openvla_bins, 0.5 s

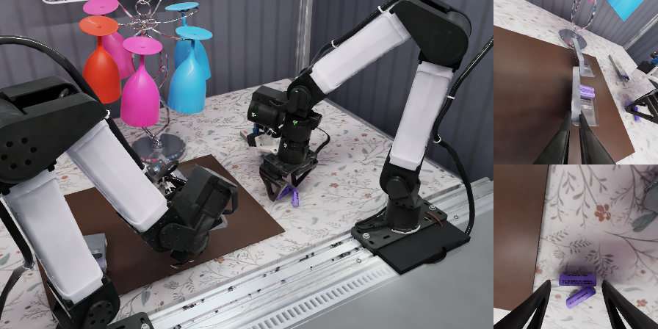R 80 52 1040, -12 78 62, 71 -37 60, 70. L -111 89 906, -14 -10 99, 86 -51 7, 9. Camera 621, 0 -84 -54

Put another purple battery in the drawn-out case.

128 128 128 128 128 128 194 128 128 128 128 128 128 13
